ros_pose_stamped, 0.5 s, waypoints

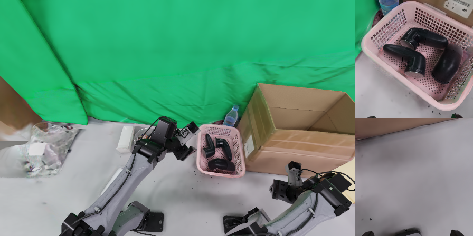R 108 -338 153, 32 -9 -94, -28 -96 -1, 67. L 264 30 231, 41 -66 -63, -85 -53 0, 65. Camera -66 78 817, 63 1 -78, 4 -100 1
right_pose: {position: {x: 0.1081, y: -0.3384, z: 0.1529}, orientation: {x: 0.976, y: -0.141, z: 0.167, w: 0.021}}
right_gripper: {position: 0.0674}
left_pose: {position: {x: 0.2638, y: 0.0300, z: 0.2315}, orientation: {x: 0.791, y: -0.436, z: 0.375, w: 0.209}}
left_gripper: {position: 0.0653}

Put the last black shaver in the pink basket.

finished: true
